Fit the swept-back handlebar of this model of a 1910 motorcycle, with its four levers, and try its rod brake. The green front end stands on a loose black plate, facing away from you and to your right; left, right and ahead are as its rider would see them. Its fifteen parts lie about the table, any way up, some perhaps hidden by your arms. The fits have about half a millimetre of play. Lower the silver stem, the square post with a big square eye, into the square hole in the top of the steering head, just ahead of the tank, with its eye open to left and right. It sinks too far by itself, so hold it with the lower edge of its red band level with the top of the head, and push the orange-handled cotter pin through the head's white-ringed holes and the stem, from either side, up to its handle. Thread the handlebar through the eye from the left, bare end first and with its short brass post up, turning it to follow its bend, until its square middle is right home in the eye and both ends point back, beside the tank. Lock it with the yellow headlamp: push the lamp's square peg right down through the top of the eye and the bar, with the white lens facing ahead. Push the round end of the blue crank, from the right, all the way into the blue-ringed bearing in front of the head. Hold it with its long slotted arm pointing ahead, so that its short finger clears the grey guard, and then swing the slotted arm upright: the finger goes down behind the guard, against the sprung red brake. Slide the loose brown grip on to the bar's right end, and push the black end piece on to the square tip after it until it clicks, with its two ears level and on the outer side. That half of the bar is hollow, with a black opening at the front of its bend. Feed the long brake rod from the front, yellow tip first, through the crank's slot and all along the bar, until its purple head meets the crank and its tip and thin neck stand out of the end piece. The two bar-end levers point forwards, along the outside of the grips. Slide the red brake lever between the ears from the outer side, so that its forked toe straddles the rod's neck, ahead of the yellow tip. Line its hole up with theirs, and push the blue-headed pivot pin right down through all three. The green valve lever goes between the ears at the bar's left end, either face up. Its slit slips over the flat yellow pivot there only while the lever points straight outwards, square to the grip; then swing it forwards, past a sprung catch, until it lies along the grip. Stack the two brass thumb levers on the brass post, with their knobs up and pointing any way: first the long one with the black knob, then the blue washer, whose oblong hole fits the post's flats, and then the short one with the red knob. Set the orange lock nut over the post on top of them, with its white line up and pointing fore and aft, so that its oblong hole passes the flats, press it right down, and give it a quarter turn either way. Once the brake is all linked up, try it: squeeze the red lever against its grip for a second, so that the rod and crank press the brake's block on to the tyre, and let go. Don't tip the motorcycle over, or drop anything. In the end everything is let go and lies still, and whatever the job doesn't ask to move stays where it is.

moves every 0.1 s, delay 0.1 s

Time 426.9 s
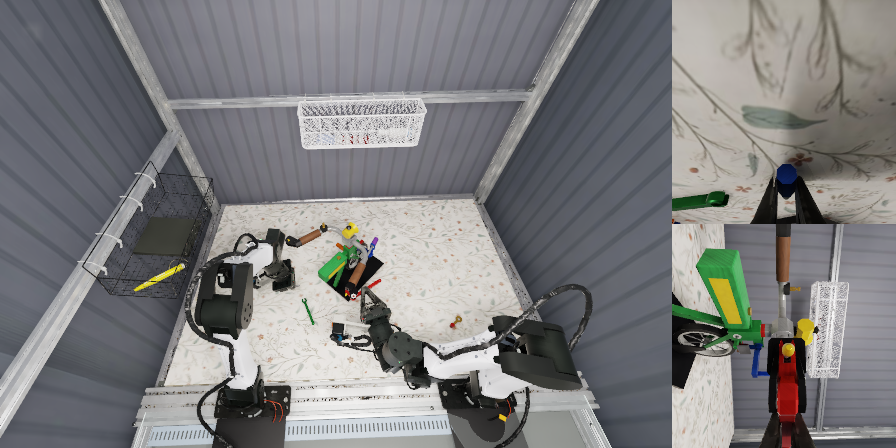C551 R515675334471495596498400494008 L461725364524597504488499599029

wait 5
L498494498499500500500
L497489496498501500500
L495483496
L494477497
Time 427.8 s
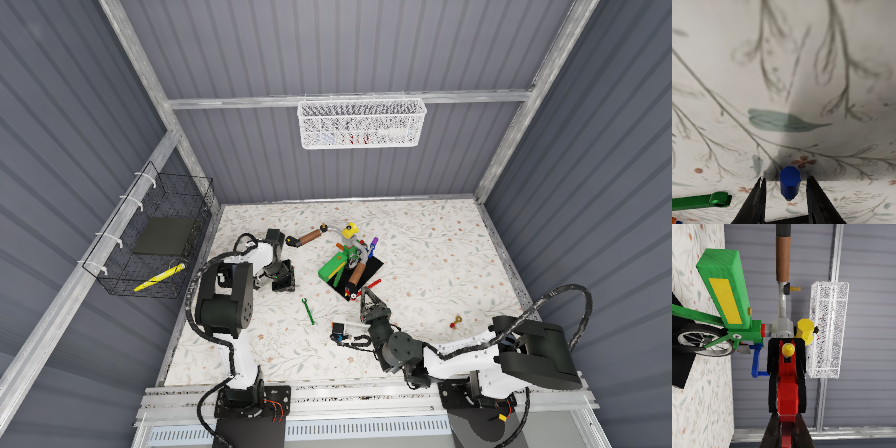C551 R515675334471495596498400494008 L460725363524597502487501599029

L493470500
L493463504504501500500
L495469504504501500507
L496479501503501500507
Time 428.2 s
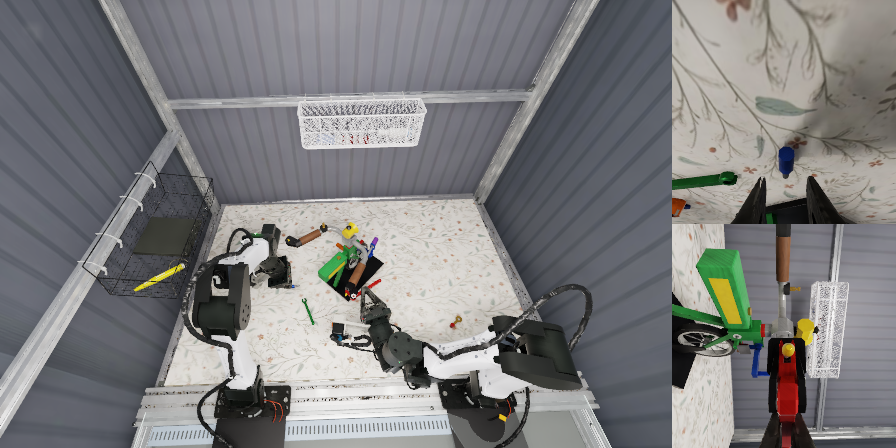C551 R515675334471495596498400494008 L458718364524597504486500599033

L498489498
L499492498
L500492500
L500492500
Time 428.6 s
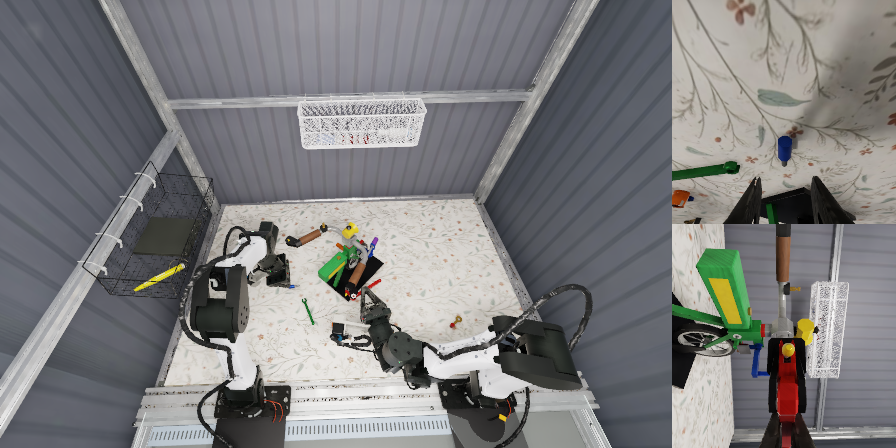C551 R515675334471495596498400494008 L457717364524597503486501599036

L500492501
L500492501
L500493502
L500495502
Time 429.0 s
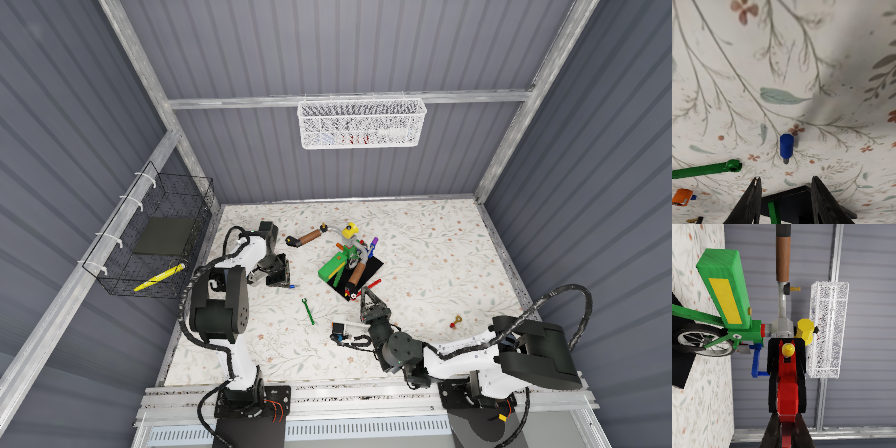C551 R515675334471495596498400494008 L457716363524597503487500599036

L500498502
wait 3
L502506502501500501500
L504512503
L506518502
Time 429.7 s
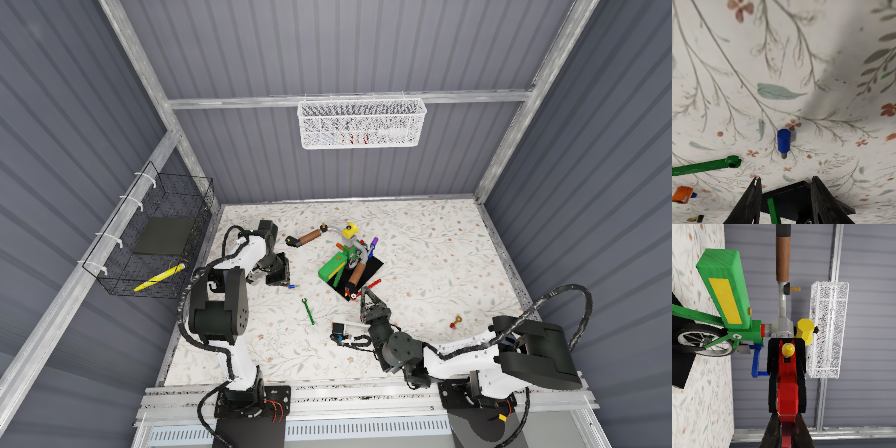C551 R515675334471495596498400494008 L457715364524597505487498599036

L506523500
L506522497
L505523497
L504523497498498501500
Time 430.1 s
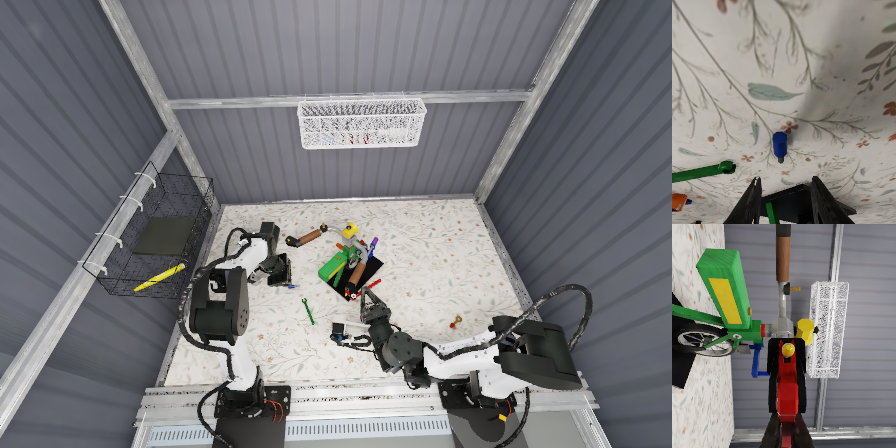C551 R515675334471495596498400494008 L459717365524597507489495599036

L503525496497498501500
L503525495496498501500
L504525496496499501500
L504522495496499501500
